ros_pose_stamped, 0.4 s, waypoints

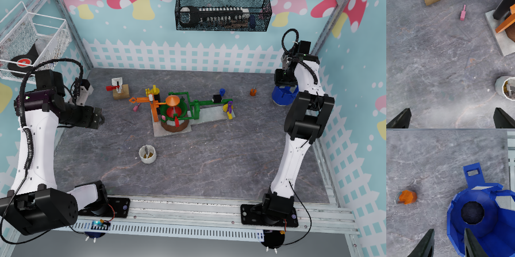R 553 -397 130, 50 0 -87, 0 -100 0, 32. L 235 336 230, 49 -7 -87, -13 -99 1, 85. Camera -198 -32 845, 56 2 -83, 5 -100 1
right_pose: {position: {x: 0.5527, y: -0.3968, z: 0.1302}, orientation: {x: -0.966, y: -0.001, z: -0.259, w: 0.000}}
right_gripper: {position: 0.0323}
left_pose: {position: {x: 0.2355, y: 0.3365, z: 0.2297}, orientation: {x: 0.965, y: -0.060, z: 0.254, w: 0.019}}
left_gripper: {position: 0.0847}

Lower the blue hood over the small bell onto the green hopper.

right_pose: {position: {x: 0.5608, y: -0.3956, z: 0.1041}, orientation: {x: -0.967, y: -0.002, z: -0.255, w: 0.002}}
right_gripper: {position: 0.0321}
left_pose: {position: {x: 0.2375, y: 0.3365, z: 0.2285}, orientation: {x: 0.965, y: -0.061, z: 0.254, w: 0.021}}
left_gripper: {position: 0.0855}
